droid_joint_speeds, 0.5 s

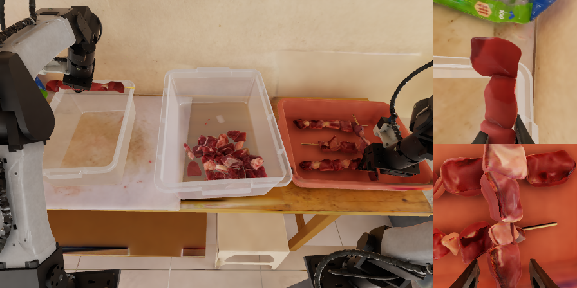R joints -32 81 44 -39 -5 -18, 236 -438 47, 25 -4 -97, -23 -97 -2, 54. L joints -2 135 127 -66 -30 -91, 520 377 126, 26 49 -83, 96 -1 30, 22. Camera -59 11 570, 61 -5 -79, -7 -100 2

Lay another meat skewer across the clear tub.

[0.00, 0.02, -0.04, 0.06, 0.00, 0.01, 0.43, 0.00, -0.01, -0.03, 0.03, 0.00, 0.00, 1.00]
